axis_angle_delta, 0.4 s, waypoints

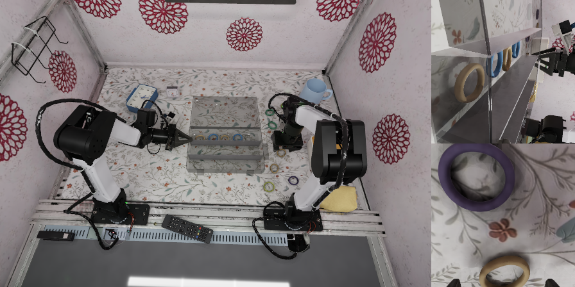R 273 -295 27, 0 0 -100, 1 -100 0, 57. L 290 81 54, 11 -94 -32, 3 -32 95, 0. Camera -178 -43 831, 50 2 -86, 3 -100 0

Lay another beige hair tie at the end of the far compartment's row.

right position: 0.2 -0.1 -2.5; rotation: 0.14 0.91 0.40 0.8; gripper: 2.7
left position: 0.0 0.4 -0.9; rotation: 0.74 0.42 0.53 2.3
